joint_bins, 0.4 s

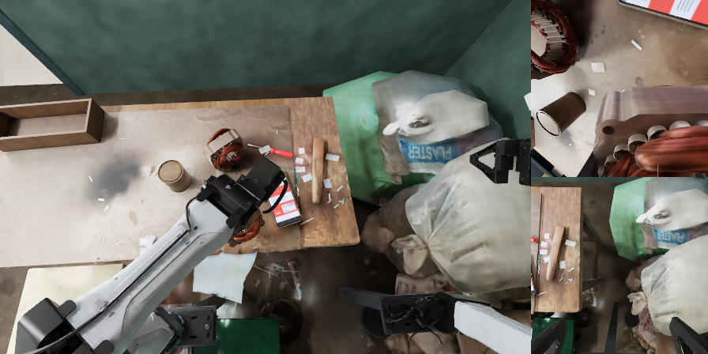R joints -12 77 98 -83 -7 -11, 280 -347 321, 48 2 -88, 2 -100 -2, 95. L joints -41 93 70 -63 -22 18, 269 160 130, 31 24 -92, -79 -48 -39, 31. Camera 113 78 727, 35 -2 -94, -5 -100 0

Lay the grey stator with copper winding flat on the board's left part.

128 128 128 128 128 128 255 175 113 109 138 147 175 0
